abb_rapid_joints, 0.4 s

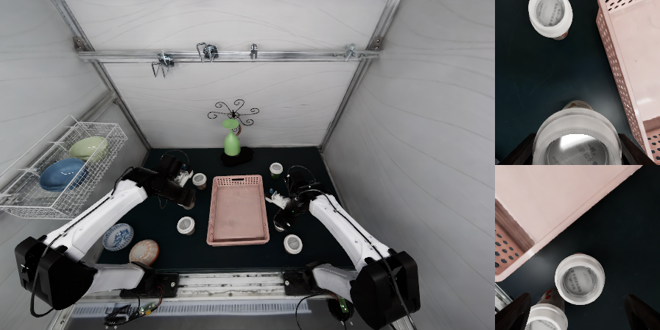R joints 15 73 55 -61 -9 -35, 221 -216 129, 14 20 -97, 79 -62 -1, 94. L joints -22 81 70 -61 -1 -2, 286 197 176, 30 -11 -95, -33 -94 0, 73. Camera -66 -60 794, 65 -1 -76, -1 -100 0
T_ROB_R: MoveAbsJ [14.8,73.3,54.5,-60.6,-8.9,-35.4], vmax, fine, tool0;
T_ROB_R: g_MoveTo 94.3;
T_ROB_L: MoveAbsJ [-21.6,81.1,70.4,-61.2,-0.8,-1.7], vmax, fine, tool0;
T_ROB_L: g_MoveTo 72.7;

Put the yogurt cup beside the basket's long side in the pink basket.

T_ROB_R: MoveAbsJ [14.5,74.5,49.7,-54.3,-8.9,-35.7], vmax, fine, tool0;
T_ROB_R: g_MoveTo 94.5;
T_ROB_L: MoveAbsJ [-24.4,87.8,77.7,-61.4,0.8,3.2], vmax, fine, tool0;
T_ROB_L: g_MoveTo 69.8;
